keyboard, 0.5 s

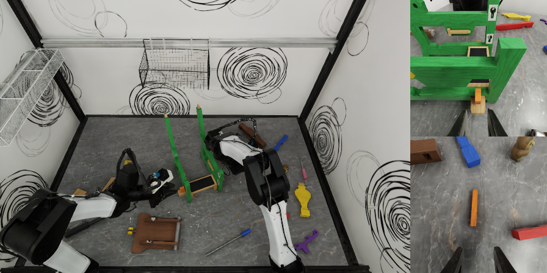R 169 850 545, 57 79 22, 43 -6 -90, 34. L -115 810 414, 83 45 34, 38 0 -93, 25. Camera 897, 1 77 64, 100 -1 0

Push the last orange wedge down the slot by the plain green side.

R> f3 q1
